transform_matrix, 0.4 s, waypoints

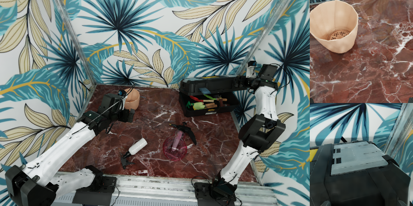R 569 -495 283, 85 -2 -53, 1 -100 6, 66. L 315 185 233, 73 -19 -66, -24 -97 1, 94. Camera -101 20 817, 64 1 -77, 6 -100 3
right matrix: 0.528 0.009 0.849 0.569 0.055 -0.998 -0.024 -0.495 0.847 0.059 -0.528 0.283; gripper: 0.066
left matrix: 0.646 -0.235 0.726 0.315 -0.146 -0.972 -0.185 0.185 0.749 0.014 -0.662 0.233; gripper: 0.094

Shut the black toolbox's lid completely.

right matrix: 0.426 0.124 0.896 0.563 0.054 -0.992 0.112 -0.486 0.903 0.000 -0.429 0.343; gripper: 0.062
left matrix: 0.651 -0.238 0.721 0.314 -0.148 -0.971 -0.187 0.185 0.745 0.015 -0.667 0.232; gripper: 0.095
